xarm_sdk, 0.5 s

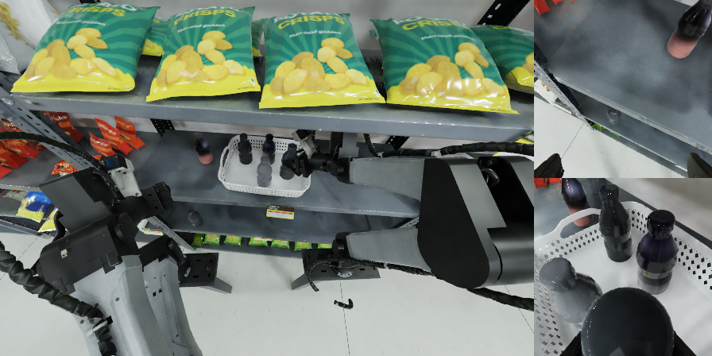R 313 -109 126, 55 69 -46, 74 -66 -10, 55. L 157 287 166, 74 22 -63, 33 -94 6, 86. Camera -85 -2 561, 59 -4 -81, -4 -100 2
right.set_servo_cartesian([313.0, -108.6, 126.0, -168.3, -61.8, 38.0])
right.set_gripper_position(506)
left.set_servo_cartesian([156.8, 287.2, 165.7, 174.7, -50.7, 23.3])
left.set_gripper_position(782)

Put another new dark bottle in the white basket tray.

right.set_servo_cartesian([378.1, -131.5, 121.9, -179.8, -59.6, 16.6])
right.set_gripper_position(138)
left.set_servo_cartesian([156.8, 287.3, 165.7, 174.7, -50.7, 23.2])
left.set_gripper_position(784)
